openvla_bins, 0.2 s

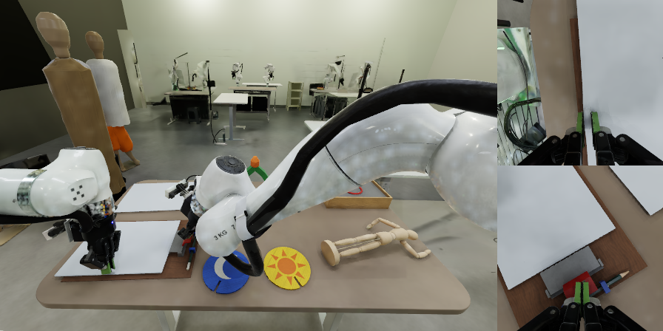R -194 222 654, -45 65 61, 45 -42 79, 0. L -399 292 569, 0 96 27, -5 -27 96, 9. Camera 555, 1 -89 -46

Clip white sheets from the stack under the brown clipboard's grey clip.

128 128 128 128 128 128 0 139 128 129 128 128 128 1
